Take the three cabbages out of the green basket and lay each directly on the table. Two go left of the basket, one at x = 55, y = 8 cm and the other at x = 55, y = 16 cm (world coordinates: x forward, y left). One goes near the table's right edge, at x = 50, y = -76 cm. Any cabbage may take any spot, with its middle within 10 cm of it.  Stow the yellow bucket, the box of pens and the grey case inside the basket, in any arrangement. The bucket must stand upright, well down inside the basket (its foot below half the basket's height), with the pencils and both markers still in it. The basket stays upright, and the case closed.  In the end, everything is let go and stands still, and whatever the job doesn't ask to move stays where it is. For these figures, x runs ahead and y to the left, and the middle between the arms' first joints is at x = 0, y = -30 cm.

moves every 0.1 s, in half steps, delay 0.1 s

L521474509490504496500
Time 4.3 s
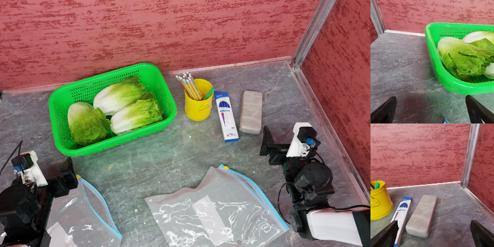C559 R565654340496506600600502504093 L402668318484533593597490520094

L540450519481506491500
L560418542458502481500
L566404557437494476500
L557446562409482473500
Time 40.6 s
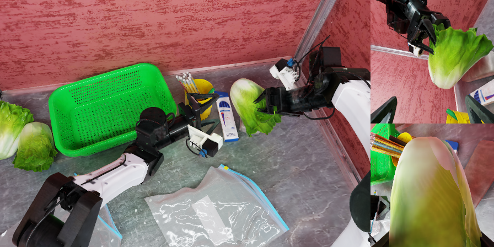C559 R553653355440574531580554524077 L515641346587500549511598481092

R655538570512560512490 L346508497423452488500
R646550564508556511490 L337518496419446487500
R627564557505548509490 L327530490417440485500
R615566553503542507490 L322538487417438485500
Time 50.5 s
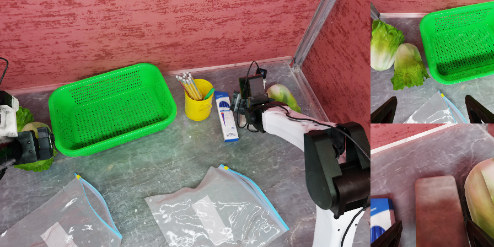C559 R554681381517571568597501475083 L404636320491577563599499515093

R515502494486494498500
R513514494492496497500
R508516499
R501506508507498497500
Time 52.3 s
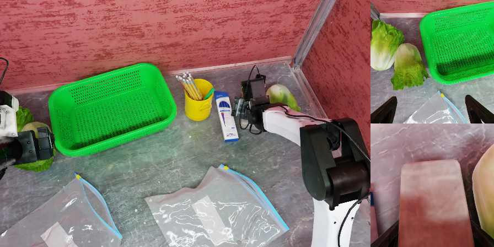C559 R556690380515577563597500477083 L404636320491577563599499515093

R504496499
R504496499
R504496499
R504496499500502498460
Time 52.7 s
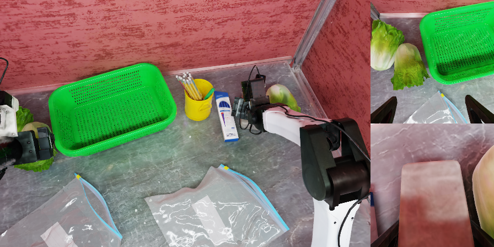C559 R556689380515576563597500478083 L404636320491577563599499515093

R504496499500502498460
R500498498500502502460
R498500498500502502460
R498500498500500502460
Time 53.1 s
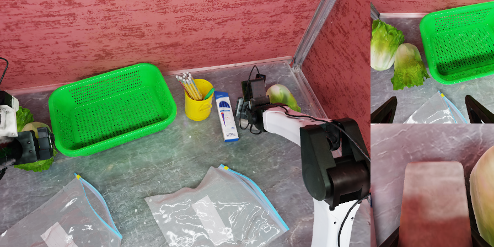C559 R556689380516576563597498477066 L404636320491577563599499515093

R494480499
R490460500
R488434500500498502490
R484406501502496502490
R482372499506492501490
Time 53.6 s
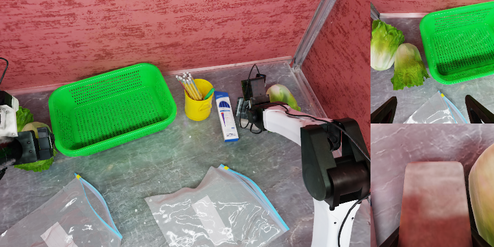C559 R557688378517579559597496477066 L404636320491577563599499515093

R479342503512490502490
R454306507522482504490
R431278513529474507490
R397272508533462507490
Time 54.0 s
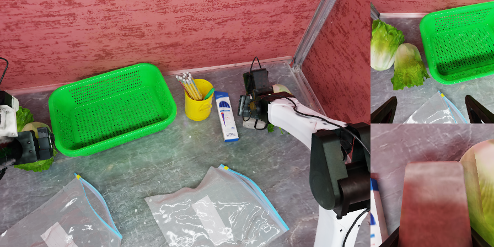C559 R556679374517582555598493480066 L404636320491577563599499515093

R377280498533454507490
R362296490531448507490
R357308485529446507490
R351316484529444507490
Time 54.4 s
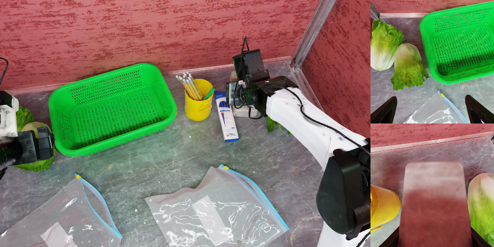C559 R539657372505578562600494501066 L404636320491577563599499515093

R349316482531442509490
R341328480533440511490
R335344481532440513490
R325386490530440513490
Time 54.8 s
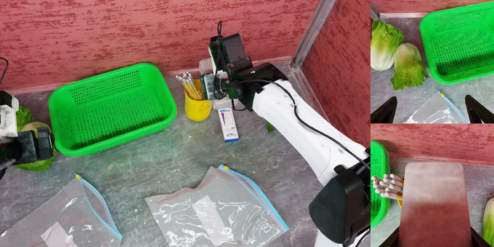C559 R514637368484573566595493531066 L404636320491577563599499515093

R318428499526440512490
R316478509524442512490
R319500517524444514490
R327506529529446519490
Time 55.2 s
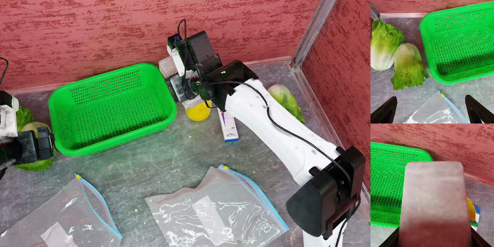C559 R488642367467573559583492555066 L404636320491577563599499515093

R329496541534448526490
R340488547538454530490
R346482550537458532490
R367464543535468532490
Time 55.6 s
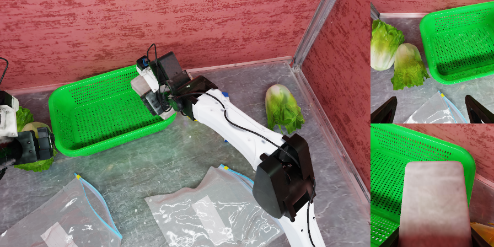C559 R469660371455572553570492571066 L404636320491577563599499515093

R387448536532474529490
R419422523530480527490
R441434513523486522490
R458430507519488519490
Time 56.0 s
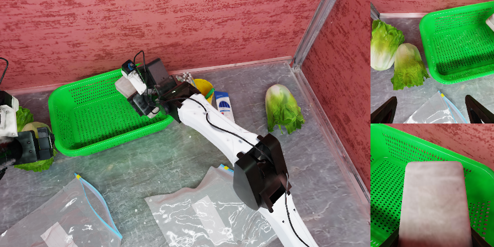C559 R460663375448567553566492575066 L404636320491577563599499515093

R462416510521490522490
R462414510521490522490
R464416510521492522490
R466420511521492520490
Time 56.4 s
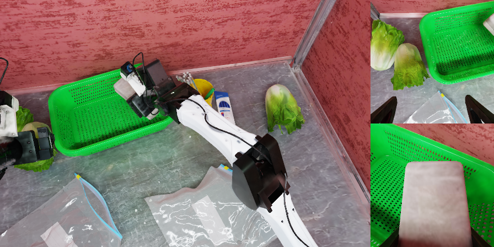C559 R458661375446565553564492576066 L404636320491577563599499515093

R472436510518494517490
R483450505512496512490
R491466505507498507490
R500478502
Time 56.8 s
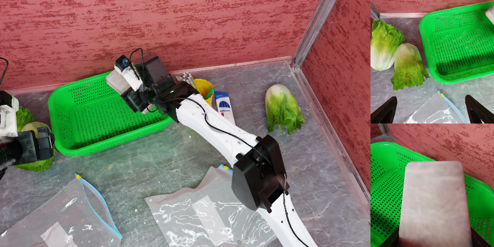C559 R454656376440559555562491578066 L404636320491577563599499515093

R502486502
R504496501
R504500499
R504498499
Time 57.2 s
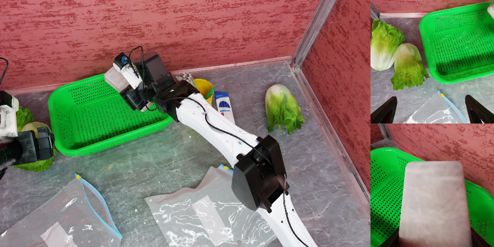C559 R454654376439557555562491578066 L404636320491577563599499515093

R504500499
R504500499
R504500499
R504500499
R504500499
R504500501
R504498501
R504496501
R502496500
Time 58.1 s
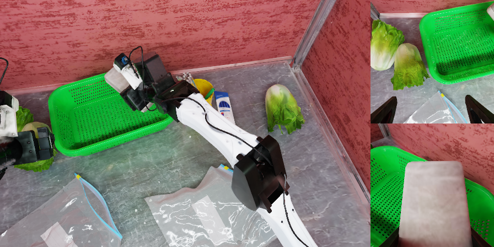C559 R454654376440558555562491578066 L404636320491577563599499515093

R502496502
R492522509
R483550516
R481580515499500496490
R478610513495498493490
R483634507490498488490
R488640502488498486490
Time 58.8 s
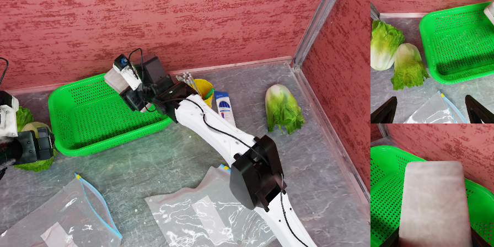C559 R453658377440558555562491578066 L404636320491577563599499515093

R492624499488498488490
R494604497489498490490
R494592497493498493490
R494592497495498493490
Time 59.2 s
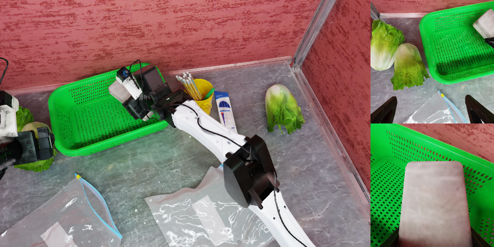C559 R453670377442563552562492578066 L404636320491577563599499515093

R494588497495500495490
R494584497495500493490
R494574497495500495490
R494570497495498495490
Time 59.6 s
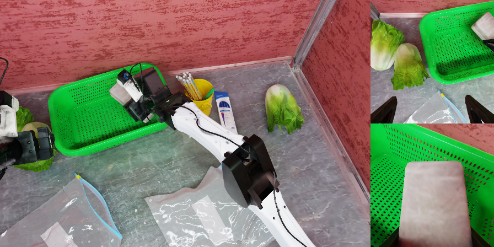C559 R453672377442563552562492578066 L404636320491577563599499515093

R493570495495498495523
R495572495493498495523
R497568493493500493521
R499558492491500492500
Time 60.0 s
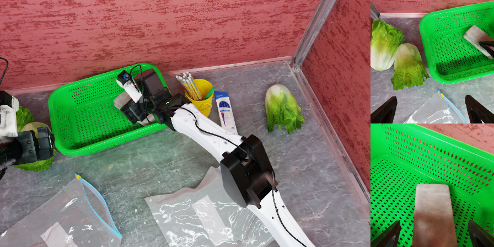C559 R452676378442563552561491578087 L404636320491577563599499515093

R501536492493500495500
R503512494
R504498499
R504494499
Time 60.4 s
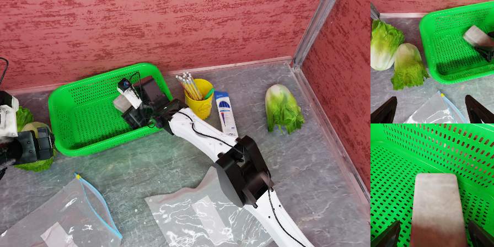C559 R452682377443565550561492579087 L404636320491577563599499515093

R504494499
R504494499
R502492500
R502490500
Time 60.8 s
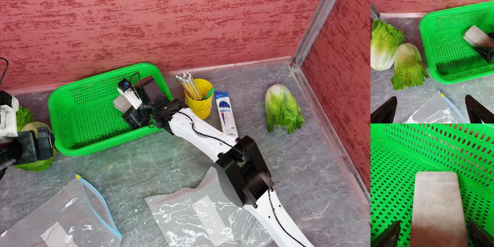C559 R452682376444566550561492579087 L404636320491577563599499515093

R502490502
R502490502
R502490502
R500488502
R499488504
R499488504
R500488502
R502466502
R504446501
R509416497
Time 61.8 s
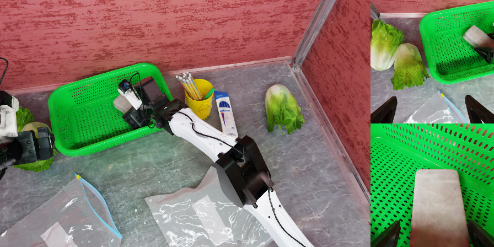C559 R453683376444567549561493579087 L404636320491577563599499515093

R511386494505502505500
R525362484505506505500
R538352476505510505500
R576376454501516504500
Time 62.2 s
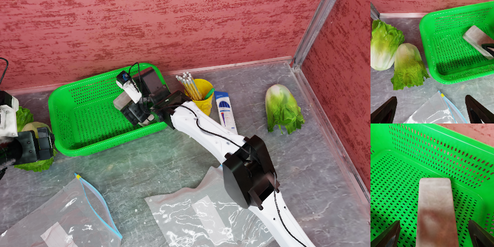C559 R455665374444566551562492578087 L404636320491577563599499515093

R606406436498524502500
R633442426498530502500
R644450436505534507500
R654468448507536509494
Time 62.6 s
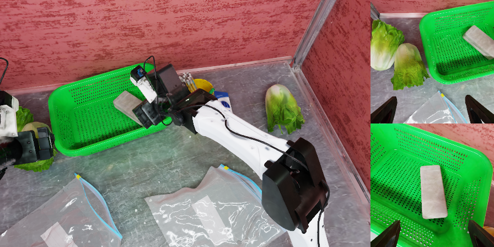C559 R472655360451569553569494572087 L404636320491577563599499515093

R657480457509538509494
R660490475511544510495
R663502484511548510500
R661514518511558510500
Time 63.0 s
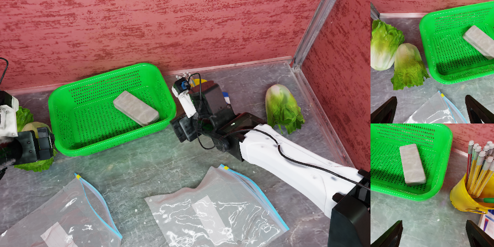C559 R499654349461568562582495558081 L404636320491577563599499515093

R661524546511566510500
R636526587511568510500
R616530608509566509500
R580526606509552508500
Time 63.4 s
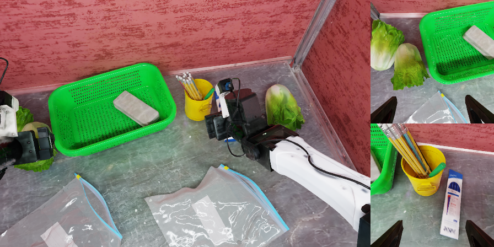C559 R525657355480565573596497529081 L404636320491577563599499515093

R556528594505538505500
R531514562506522503500
R514502539506512503500
R504500523506508501500
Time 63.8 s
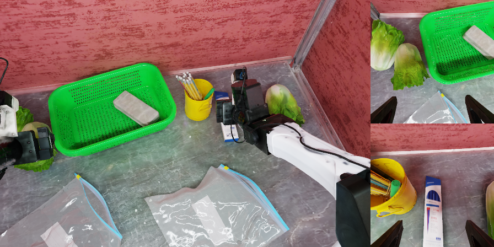C559 R534661366493564576599499511081 L404636320491577563599499515093

R501504518504506501500
R501506516
R501506516
R500508512
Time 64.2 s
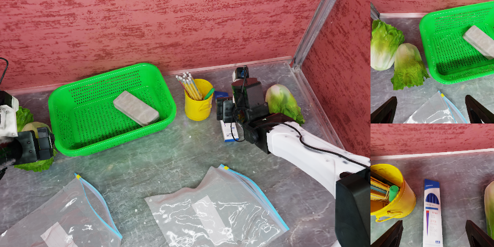C559 R534661367494563578600500508081 L404636320491577563599499515093

R501506508
R501502504
hold
hold
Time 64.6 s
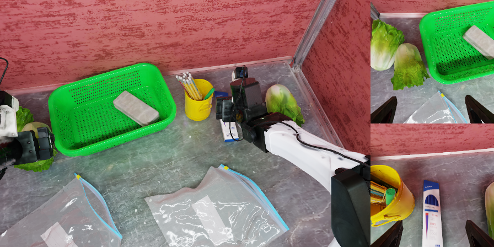C559 R534661368495563578600499508081 L404636320491577563599499515093

hold
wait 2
R506534503500500500495
R509564508500500500495
R508598511498498500494
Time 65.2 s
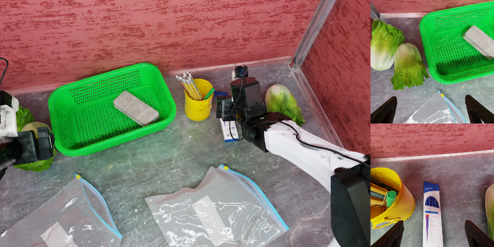C559 R534662370494561579600500507077 L404636320491577563599499515093

R504620511496496497500
R494606513498494500500
R483584518502492500500
R481560517504492503500
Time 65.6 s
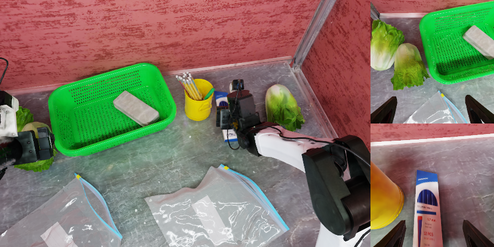C559 R535681372496564577600498506074 L404636320491577563599499515093

R483550516504492503500
R486542514504494503500
R488536512502494500500
R488520510502494500500
